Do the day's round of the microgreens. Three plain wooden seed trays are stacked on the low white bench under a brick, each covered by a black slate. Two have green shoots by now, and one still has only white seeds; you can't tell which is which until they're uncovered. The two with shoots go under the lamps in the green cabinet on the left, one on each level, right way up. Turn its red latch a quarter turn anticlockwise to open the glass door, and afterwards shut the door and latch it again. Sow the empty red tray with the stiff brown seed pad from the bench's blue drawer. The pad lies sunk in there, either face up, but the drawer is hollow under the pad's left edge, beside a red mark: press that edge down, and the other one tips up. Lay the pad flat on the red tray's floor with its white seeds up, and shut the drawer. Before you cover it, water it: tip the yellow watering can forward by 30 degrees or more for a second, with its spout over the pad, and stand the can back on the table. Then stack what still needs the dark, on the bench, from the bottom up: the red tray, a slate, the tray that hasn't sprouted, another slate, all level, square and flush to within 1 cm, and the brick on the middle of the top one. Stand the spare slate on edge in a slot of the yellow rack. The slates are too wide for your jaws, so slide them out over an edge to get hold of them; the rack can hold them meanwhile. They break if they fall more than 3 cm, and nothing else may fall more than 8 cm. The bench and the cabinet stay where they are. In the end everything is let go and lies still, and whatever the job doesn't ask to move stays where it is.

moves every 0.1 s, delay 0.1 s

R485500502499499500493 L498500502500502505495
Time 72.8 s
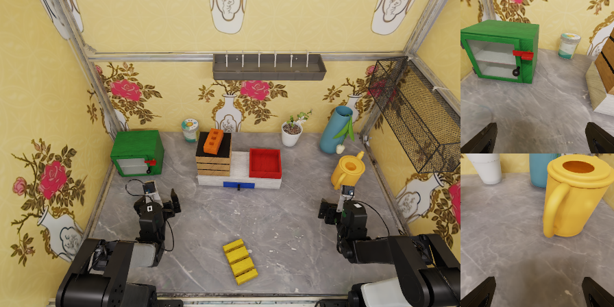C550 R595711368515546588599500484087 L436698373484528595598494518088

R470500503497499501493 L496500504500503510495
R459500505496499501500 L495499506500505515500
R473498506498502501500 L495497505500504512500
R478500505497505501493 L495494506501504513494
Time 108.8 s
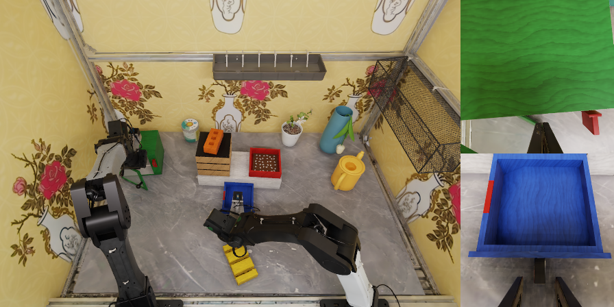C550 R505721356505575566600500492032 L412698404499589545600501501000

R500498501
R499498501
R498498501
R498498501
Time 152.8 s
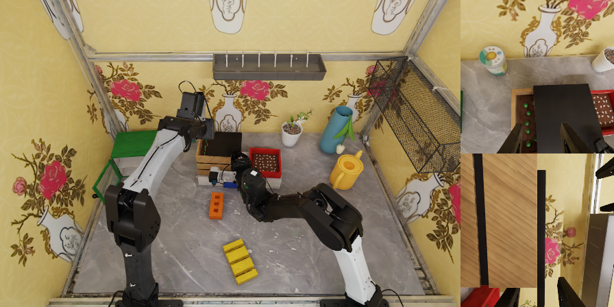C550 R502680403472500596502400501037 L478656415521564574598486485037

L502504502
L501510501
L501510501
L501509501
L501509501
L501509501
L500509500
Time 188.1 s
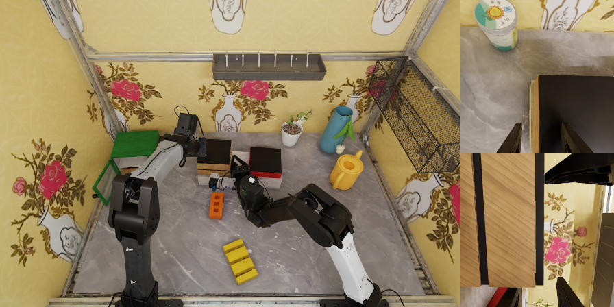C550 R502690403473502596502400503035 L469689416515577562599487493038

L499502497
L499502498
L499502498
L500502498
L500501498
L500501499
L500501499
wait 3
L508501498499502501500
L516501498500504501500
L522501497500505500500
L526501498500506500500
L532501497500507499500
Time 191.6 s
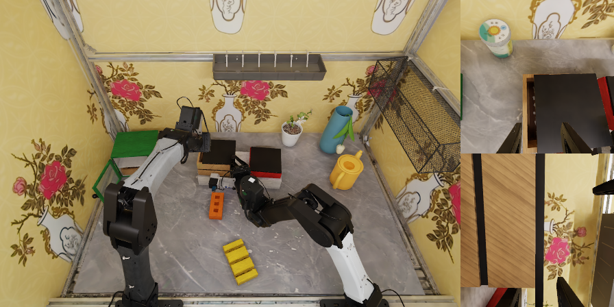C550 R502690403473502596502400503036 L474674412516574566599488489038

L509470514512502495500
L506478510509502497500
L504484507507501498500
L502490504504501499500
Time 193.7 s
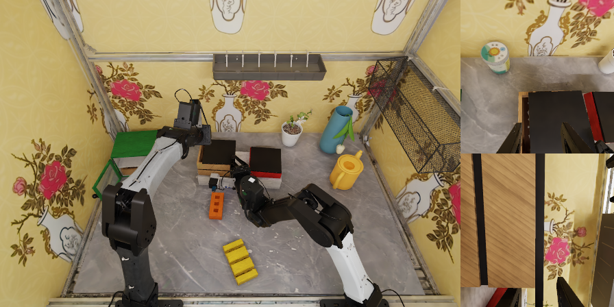C550 R502690403473502596502400503036 L475669415518567572598485489038

L496541500490496502500
L496541499490496502500
L496541499490496502500
L497539498491497501500
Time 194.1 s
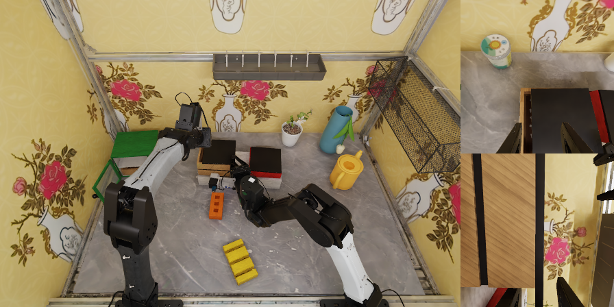C550 R502690403473502596502400503036 L474673415516569570599486491038

L497538498491497501500
L497537498492497501500
L498535498492497501500
L498533498493497501500
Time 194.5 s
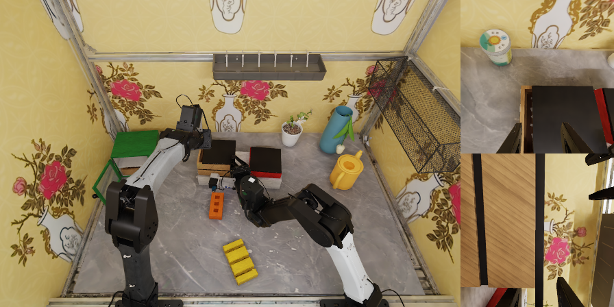C550 R502690403473502596502400503036 L474675415516571569599486491038

L498530499493497501500
L497530499493497501500
L497529499494497501500
L497529499494497501500
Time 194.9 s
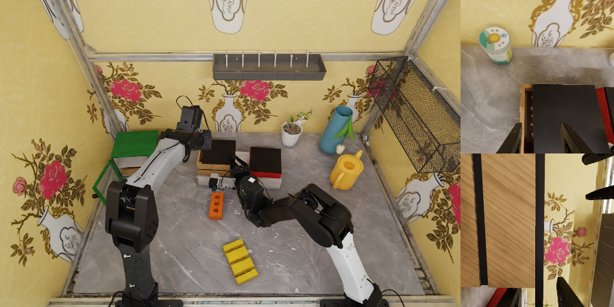C550 R502690403473502596502400503036 L474678415515572567599486493038

L498525499494498501500
L499515500497498501500
L499504500
L499498500
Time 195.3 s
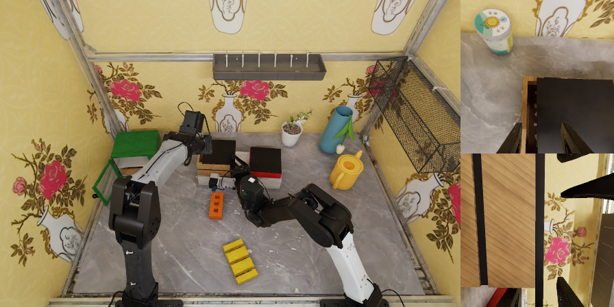C550 R502690403473502596502400503036 L473684414513576564599487495038

L500496500
L501496500
L501496500
L501496500
L501496500
L501496500
L501496500
L500496500
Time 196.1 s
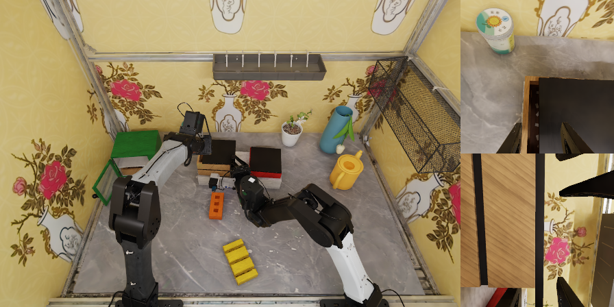C550 R502690403473502596502400503036 L473684415513575565599487496038

L504502499500501500500
L507508499499502501500
L508511499498502502500
L508513499498502502500
L505515500497501502500
L502518501497501502500
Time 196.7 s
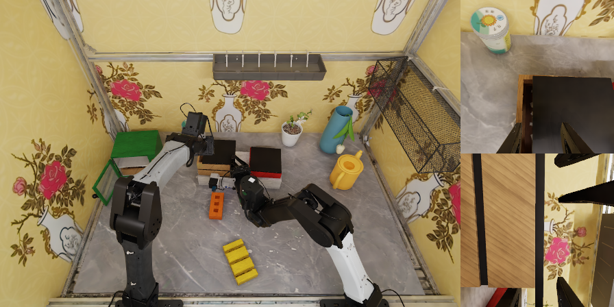C550 R502690403473502596502400503036 L476684414513575564599488494038

L500521501496500502500
L501524501495500502500
L501526501495500502500
L501523500495500502500
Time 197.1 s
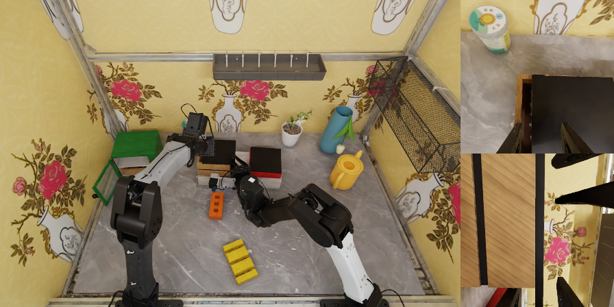C550 R502690403473502596502400503036 L476686414513576564599488494038

L501519500496501502500
L501516500497501502500
L501515500497501502500
L501515500497500501500
L501515500497500501500
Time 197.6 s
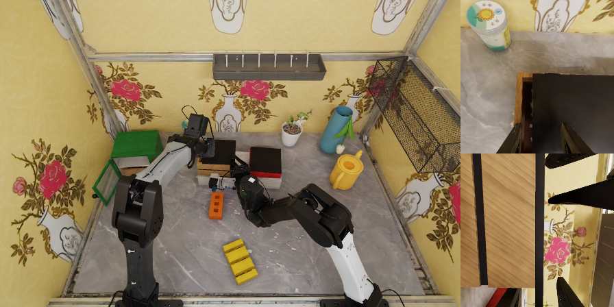C550 R502690403473502596502400503036 L476688414512577563599489495038

L501513500497500501500
L500509500
L500506499
L499506498
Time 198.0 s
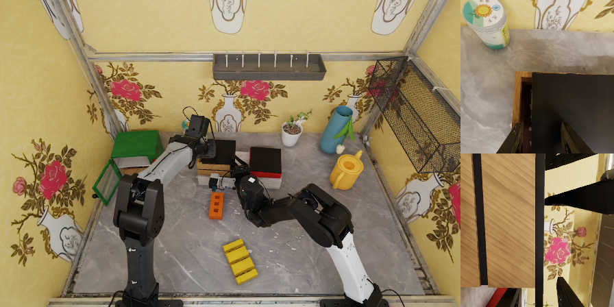C550 R502690403473502596502400503036 L476689415512577563599489494038

L499506498
L499506498
L499506498
L499506498
L499506497
L499506497
L499506497
L499505497
L507505497498502501500
L515505496498503501500
L522505496499505500500
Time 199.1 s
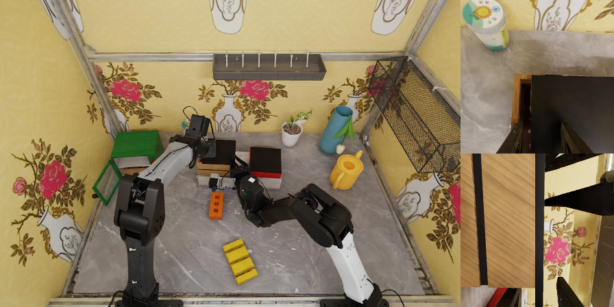C550 R502690403473502596502400503036 L477689416512577563599490494038

L527504495499506500500
L529504494499507499500
L533505493498508498500
L528505493498508498500
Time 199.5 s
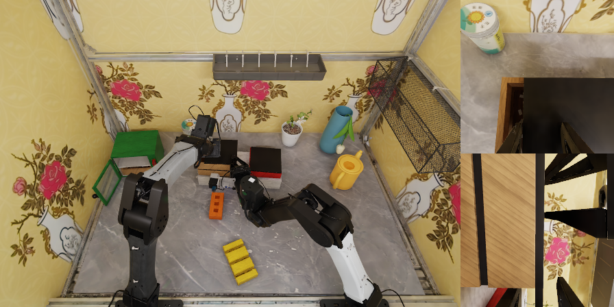C550 R502690403473502596502400503036 L482689416511576565599492492038

L522505493497507497500
L506495494499504497500
L495485494501502496500
L491468495504501495500
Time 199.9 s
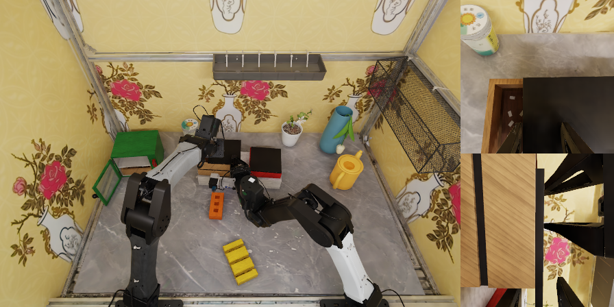C550 R502690403473502596502400503036 L484689416511575565599492491038

L487452494508500494500
L485433495512500493500
L484415498517499492500
L489418503519499492500
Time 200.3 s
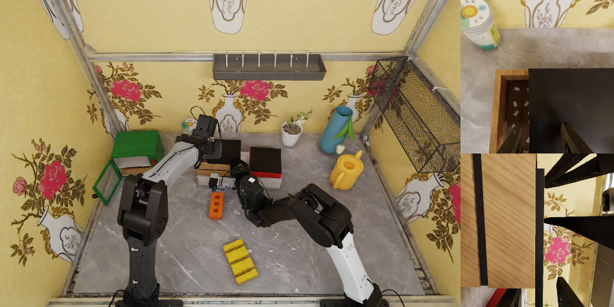C550 R502690403473502596502400503036 L480686413513577563599490492038

L494429505517500493500
L498443506515501494500
L499451507513501495500
L499451507513501495500
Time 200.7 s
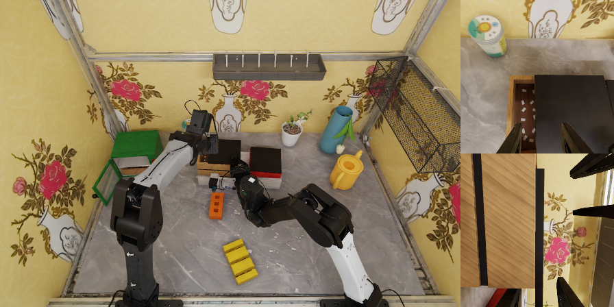C550 R502690403473502596502400503036 L479680412513574566599489492038

L499451507513501495500
L499453507513501495500
L499459506512500496500
L500473505509500497500
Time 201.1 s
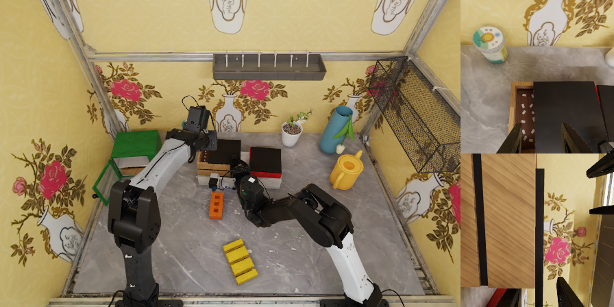C550 R502690403473502596502400503036 L479670414516568571599486491038

L501490503504500499500
L501504502
L500509500
L500509500
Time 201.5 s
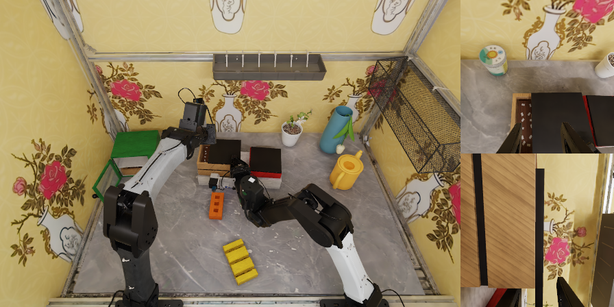C550 R502690403473502596502400503036 L479666414517564575598485490038

L500508500
L500509500
L501509500
L501508500
L501508500
L501508500
L500505499
L500503499
L500502499
